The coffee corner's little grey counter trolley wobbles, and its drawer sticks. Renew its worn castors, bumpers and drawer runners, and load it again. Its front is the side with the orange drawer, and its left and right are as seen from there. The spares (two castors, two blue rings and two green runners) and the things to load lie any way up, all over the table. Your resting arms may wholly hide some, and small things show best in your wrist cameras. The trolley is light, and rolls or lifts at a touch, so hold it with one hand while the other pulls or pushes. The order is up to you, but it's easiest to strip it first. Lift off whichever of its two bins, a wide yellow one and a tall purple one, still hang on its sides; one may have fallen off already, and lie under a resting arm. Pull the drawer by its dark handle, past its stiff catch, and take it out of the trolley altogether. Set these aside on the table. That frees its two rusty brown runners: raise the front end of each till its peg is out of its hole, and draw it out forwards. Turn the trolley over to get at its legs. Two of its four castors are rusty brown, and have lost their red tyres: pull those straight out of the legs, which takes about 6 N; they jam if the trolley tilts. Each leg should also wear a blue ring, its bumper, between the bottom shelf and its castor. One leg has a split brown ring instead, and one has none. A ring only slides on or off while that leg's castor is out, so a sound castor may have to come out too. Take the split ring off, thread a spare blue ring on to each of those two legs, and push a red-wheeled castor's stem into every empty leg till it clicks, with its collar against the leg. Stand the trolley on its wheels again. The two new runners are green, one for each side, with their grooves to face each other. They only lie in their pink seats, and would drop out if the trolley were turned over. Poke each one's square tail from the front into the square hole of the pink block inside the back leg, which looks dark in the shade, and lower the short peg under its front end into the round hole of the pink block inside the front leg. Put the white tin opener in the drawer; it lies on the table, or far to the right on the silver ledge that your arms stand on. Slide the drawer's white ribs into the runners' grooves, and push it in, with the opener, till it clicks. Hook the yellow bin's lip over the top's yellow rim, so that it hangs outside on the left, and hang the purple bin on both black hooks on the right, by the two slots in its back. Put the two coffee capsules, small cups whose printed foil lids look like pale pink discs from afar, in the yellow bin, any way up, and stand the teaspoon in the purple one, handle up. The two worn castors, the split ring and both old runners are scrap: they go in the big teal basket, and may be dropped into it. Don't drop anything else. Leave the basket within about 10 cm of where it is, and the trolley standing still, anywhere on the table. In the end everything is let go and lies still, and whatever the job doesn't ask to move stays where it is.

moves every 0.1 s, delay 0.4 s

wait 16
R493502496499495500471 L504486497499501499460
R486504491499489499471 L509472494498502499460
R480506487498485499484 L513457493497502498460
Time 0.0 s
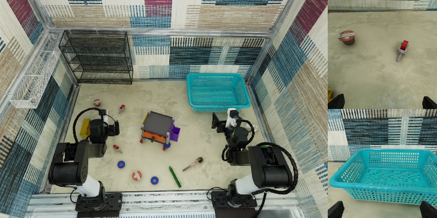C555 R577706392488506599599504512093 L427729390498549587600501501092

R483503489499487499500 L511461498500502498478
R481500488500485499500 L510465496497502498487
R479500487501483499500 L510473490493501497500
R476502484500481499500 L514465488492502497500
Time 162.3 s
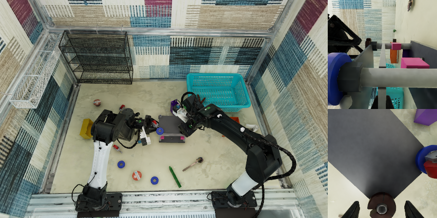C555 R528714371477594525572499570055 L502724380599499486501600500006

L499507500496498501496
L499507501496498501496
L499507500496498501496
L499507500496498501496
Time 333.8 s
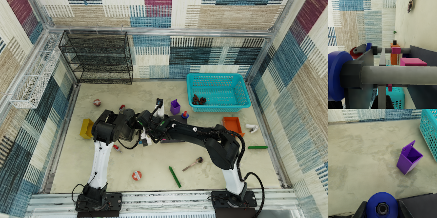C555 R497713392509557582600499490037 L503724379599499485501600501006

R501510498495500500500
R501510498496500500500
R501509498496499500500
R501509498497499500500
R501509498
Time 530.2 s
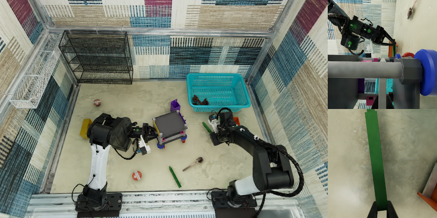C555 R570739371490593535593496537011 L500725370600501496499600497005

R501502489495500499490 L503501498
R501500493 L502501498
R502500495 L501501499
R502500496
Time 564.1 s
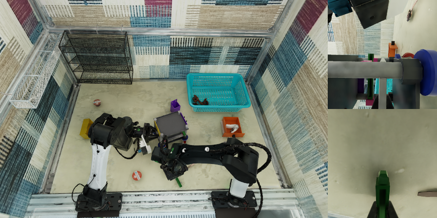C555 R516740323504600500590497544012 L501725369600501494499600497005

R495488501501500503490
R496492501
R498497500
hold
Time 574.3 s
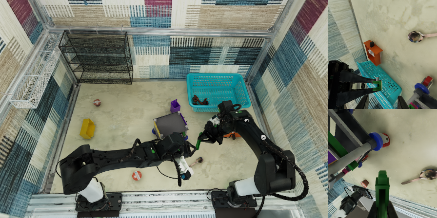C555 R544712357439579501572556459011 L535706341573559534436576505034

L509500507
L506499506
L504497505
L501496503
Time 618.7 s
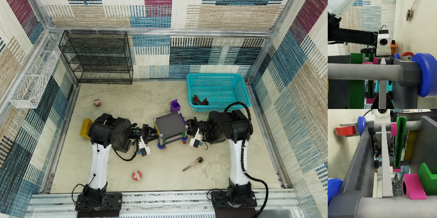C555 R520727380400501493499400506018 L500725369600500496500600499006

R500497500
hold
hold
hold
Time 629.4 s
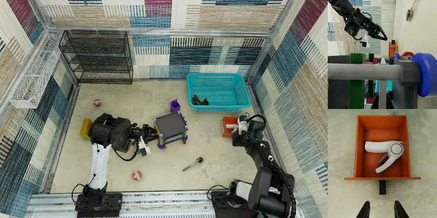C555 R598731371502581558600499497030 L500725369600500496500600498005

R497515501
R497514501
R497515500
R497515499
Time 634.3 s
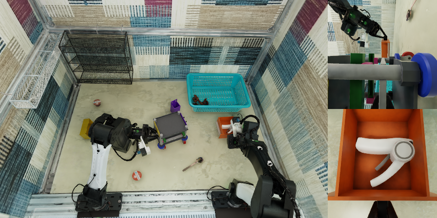C555 R587727365495582557599499510011 L500725369600500496500600498005

R482480473503501493490
R483480474504502493490
R483479476505504494490
R485475479507506494490
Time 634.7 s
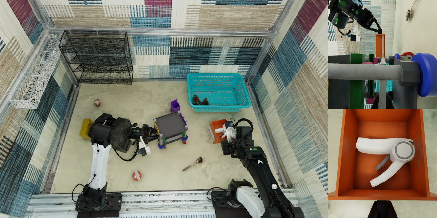C555 R576722355493582557598494521011 L500725369600500496500600498005

R484471483510507496490
R483467487513508497490
R483466489514510499490
R480470492513511501490
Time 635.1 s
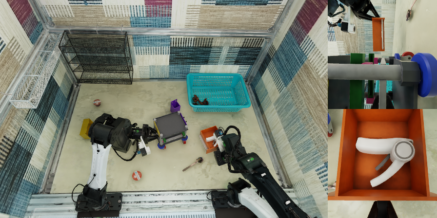C555 R565721342491584554593488534011 L500725369600500496500600498005

R477473495513511503490
R474475497513511505490
R469480500511510509490
R464484504509509512490
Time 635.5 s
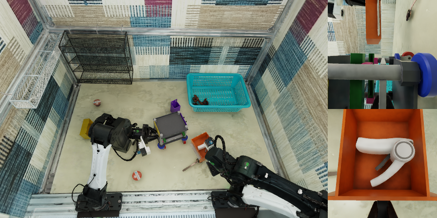C555 R556716333490583555589482543011 L500725369600500496500600498005

R462487507507508513490
R467485509508507513490
R466484510507506515490
R468485510505505514490
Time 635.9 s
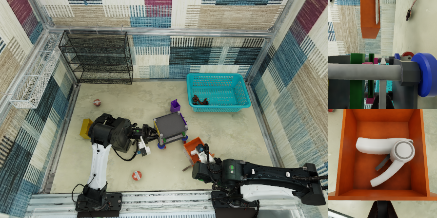C555 R547717327493583556588479543011 L500725369600500496500600498005

R468487510504505513490
R470488510504504512490
R473487509504504512490
R476486509504504512490
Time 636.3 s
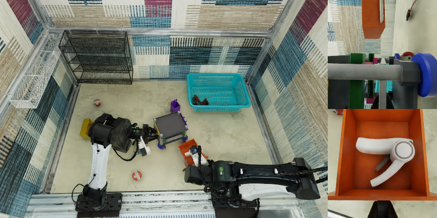C555 R541719327490582556590484541011 L500725369600500496500600498005

R478487509504504510490
R479488510504504509490
R480488510504504509490
R481487510504504509490
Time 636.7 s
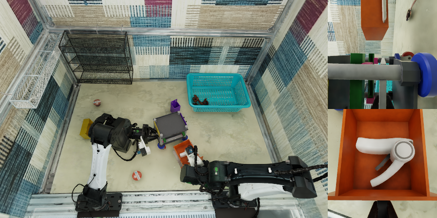C555 R535721327486583554590489542011 L500725369600500496500600498005

R483485510504504508490
R486485510505504507490
R488484511505504507490
R488483511506504507490
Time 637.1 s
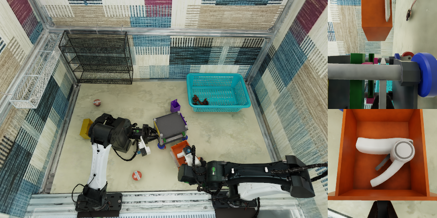C555 R532722326483584552590492542011 L500725369600500496500600498005

R489483511506504507490
R489483510506504507490
R490484510506504506490
R493488509505504504490
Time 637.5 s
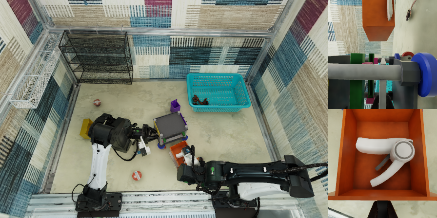C555 R532722326483584551591493542011 L500725369600500496500600498005

R498493507504503502490
R501498505503502500490
R502500502
hold
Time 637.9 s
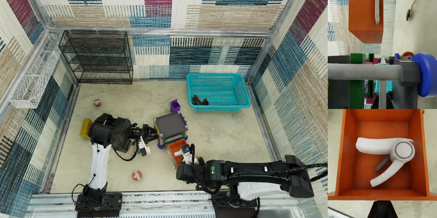C555 R529719328479582554591497540011 L500725369600500496500600498005

hold
R501502499
R501502499
R501502499
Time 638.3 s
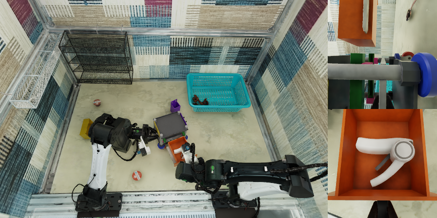C555 R529718329480580557592496538011 L500725369600500496500600498005

R501502499
R501502499
R501502499
R501502499
hold
R499497500497501501490
R497493500496502503490
R496493502496502503490
R494493503496501503490
R494495504496500502490
R493497505497499502490
R492496502497498502490
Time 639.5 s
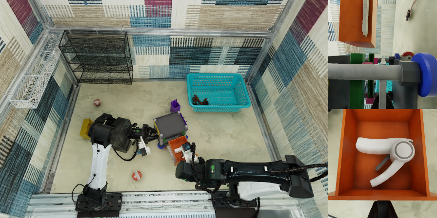C555 R529717330480580557593497536011 L500725369600500496500600498005

R491495500498498503490
R491495498498497503490
R491494498498498503490
R492494498498498503490
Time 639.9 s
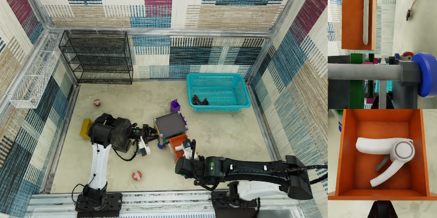C555 R529718332482581556594497534011 L500725369600500496500600498005

R492495498498498503490
R493496498498498503490
R496498498
R498498499
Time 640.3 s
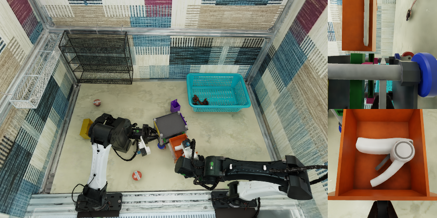C555 R529717332482581556594497535011 L500725369600500496500600498005

R499498500
R499498500
hold
hold
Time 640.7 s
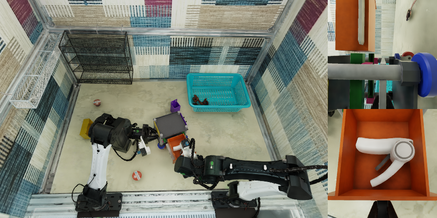C555 R527717332479582554593499536011 L500725369600500496500600498005

hold
R500498502
R499498504
R499498505
R498498506
R498499503
R498499502
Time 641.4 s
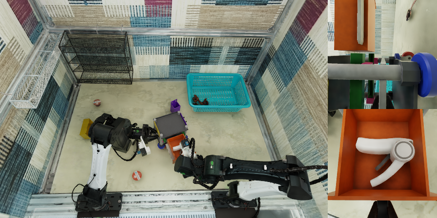C555 R527716332479582554593500536011 L500725369600500496500600498005

hold
hold
hold
hold
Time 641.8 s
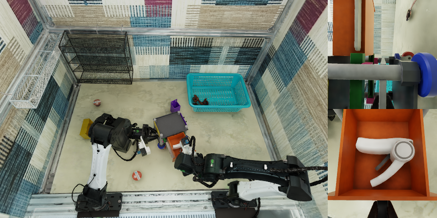C555 R527716333479581554593500536011 L500725369600500496500600498005

R500503500
R499504500
R500504500
R500504500
R500504500
R500504500
R500504500
R500504500
R500504501
R501504500
R502503500
R503503500
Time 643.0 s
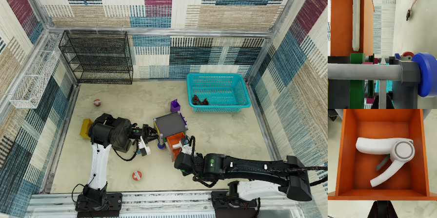C555 R526716333478581554593501536011 L500725369600500496500600498005

R503503499
R503503499
R503502499
R502501500
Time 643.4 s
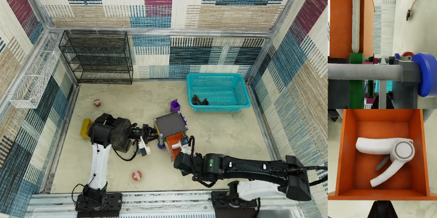C555 R525716334478581554593501536011 L500725369600500496500600498005

R502500500
R502500500
hold
R502500500
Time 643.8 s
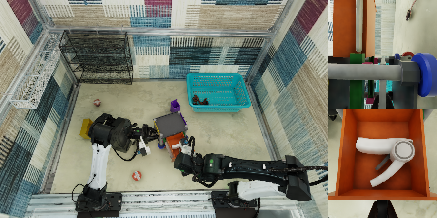C555 R526717333478581554593501536011 L500725369600500496500600498005

hold
hold
hold
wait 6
R500498501
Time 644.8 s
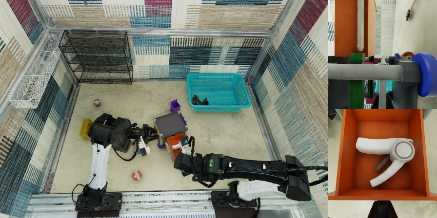C555 R526717333479582554593500536011 L500725369600500496500600498005

R499498502
R498498504
R497498504
R496498505
R494498504
R494498505
R493498506
R492498506
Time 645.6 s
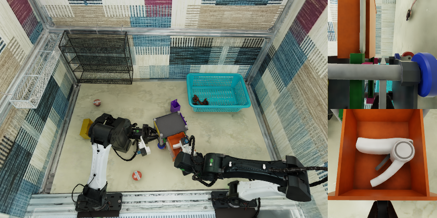C555 R527717334480582554593499536011 L500725369600500496500600498005

R492498505
R492498504
R492498503 L501500498
R492498503 L501500498
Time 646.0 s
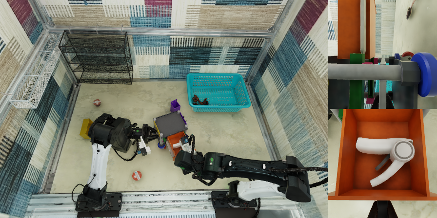C555 R527717335480582554593498537011 L500725369600500497500600498005

R492498503 L501500498
R492498503 L501500498
R493498502 L501500497
R494498501 L502500496
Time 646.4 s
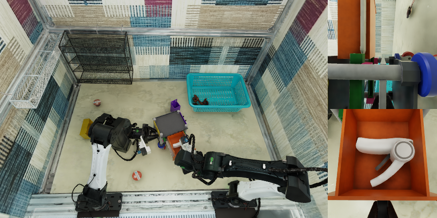C555 R527717336480582554593498537011 L500725370600500498500600498005

R495498500 L503500495
R495498500 L503500495
R495498500 L502500495
R495498500 L502500495
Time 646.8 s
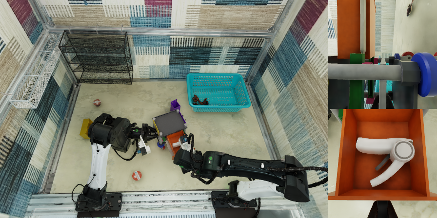C555 R527717336481582554593498537011 L499725370600500498500600498005

R495498500 L502500495
R495498501 L502500496
R496498500 L502500495
R497498500 L502500496
R502499498 L498500502
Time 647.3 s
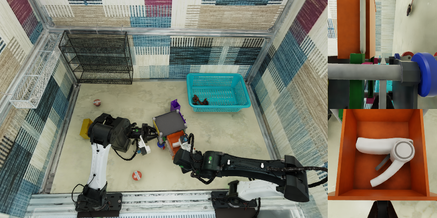C555 R526717336480582554593499536011 L499725370600500499500600498005

R502499497 L495500508500496500496
R502499497 L494500510500495500496
R503499498 L496500509500496500496
R503499498 L496500508500496500496
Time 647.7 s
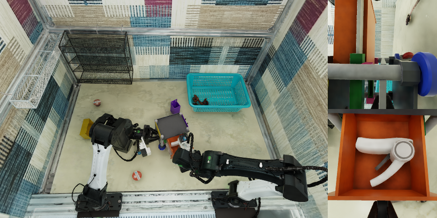C555 R525717337479581554594501535011 L501725367600500492500600498005

R503499499 L496500507500496500496
R503499499 L498500505
R503500499 L499500504
R503500500
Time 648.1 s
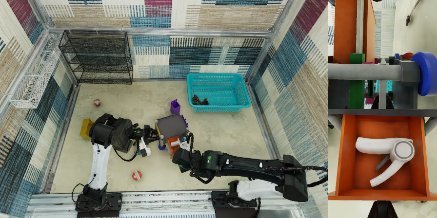C555 R525717337478581554593501536011 L501725367600500492500600498005

hold
hold
hold
hold
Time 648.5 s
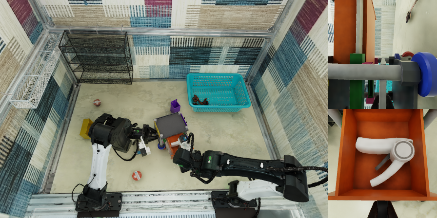C555 R525716337479582554593501536011 L500725368600500494500600498005

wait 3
R497500508
R493500515
R489500523
R485501527
R483502530 L500500497
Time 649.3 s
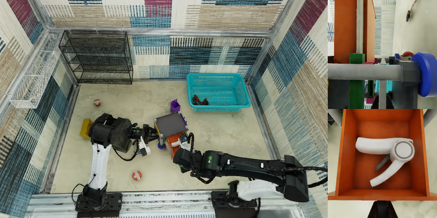C555 R525716337479582554593500536011 L500725368600500495500600498005

R483501530 L500500497
R486501523 L500500497
R487501520 L500500497
R489502518 L500500497
